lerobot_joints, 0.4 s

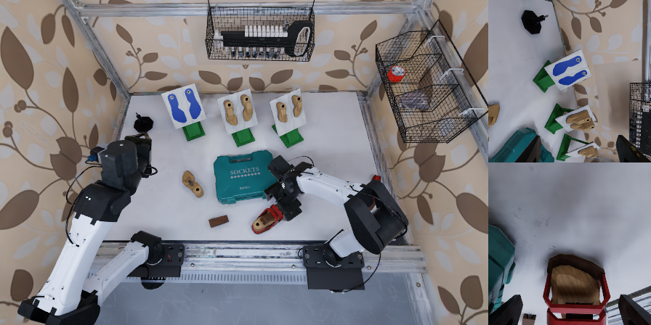R joints 38 88 46 -47 -15 91, 163 -124 45, -13 22 -97, -80 -60 -3, 89. L joints -19 44 58 -44 -22 -87, 264 285 322, 88 10 -47, 48 -21 85, 66. Camera -122 -27 947, 47 3 -88, 1 -100 -2
{"right_j1.pos": 37.9, "right_j2.pos": 87.7, "right_j3.pos": 46.3, "right_j4.pos": -46.8, "right_j5.pos": -14.6, "right_j6.pos": 91.4, "right_grip.pos": 94, "left_j1.pos": -19.0, "left_j2.pos": 44.5, "left_j3.pos": 58.3, "left_j4.pos": -44.2, "left_j5.pos": -22.3, "left_j6.pos": -87.2, "left_grip.pos": 70}

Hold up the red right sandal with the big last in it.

{"right_j1.pos": 39.5, "right_j2.pos": 90.8, "right_j3.pos": 43.6, "right_j4.pos": -42.5, "right_j5.pos": -14.4, "right_j6.pos": 93.1, "right_grip.pos": 95, "left_j1.pos": -19.0, "left_j2.pos": 44.5, "left_j3.pos": 58.3, "left_j4.pos": -44.2, "left_j5.pos": -22.3, "left_j6.pos": -87.2, "left_grip.pos": 69}
